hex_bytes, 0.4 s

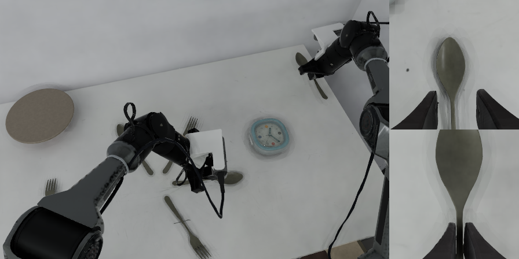R 336 719 627, -12 94 31, 95 2 31, 5. L 39 696 322, 57 82 3, 6 0 -100, 27. Camera 770, 0 85 53, 100 0 0

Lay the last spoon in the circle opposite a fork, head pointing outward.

802800802800800800FFF800800800800800800B0C
